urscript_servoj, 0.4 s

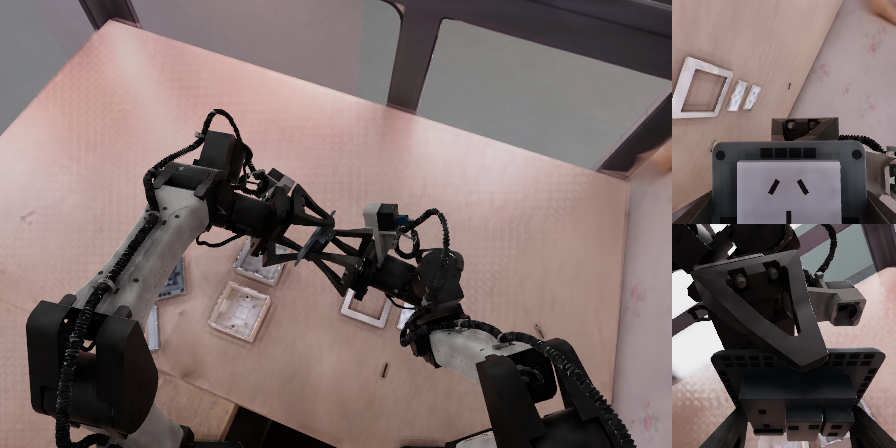R joints 17 91 27 68 -48 30, 315 2 193, 40 91 3, 81 -34 -47, 61. L joints -11 102 83 -58 61 -33, 328 21 199, -5 -88 -48, 28 -47 83, 81. Camera 21 -5 839, 46 -1 -89, 2 -100 2
servoj([0.3053, 1.5953, 0.4644, 1.1821, -0.8455, 0.5314]) # right
rq_move(89) # right
servoj([-0.1877, 1.7718, 1.4435, -1.0106, 1.0560, -0.5758]) # left
rq_move(34) # left

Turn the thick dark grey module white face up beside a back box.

servoj([0.2102, 1.5207, 0.3865, 1.1610, -0.9331, 0.5317]) # right
rq_move(40) # right
servoj([-0.1877, 1.7718, 1.4419, -1.0106, 1.0560, -0.5758]) # left
rq_move(72) # left
